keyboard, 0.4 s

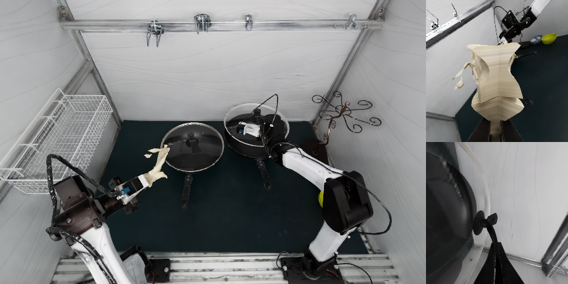R 215 622 652, -1 27 96, 0 -96 27, 5. L -187 542 306, 65 26 71, 53 51 -67, 9. Camera 883, 1 76 65, 100 -1 0

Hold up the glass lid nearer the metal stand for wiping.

R> a15 r26 s42 k3 q2 j10 x5 L> x9
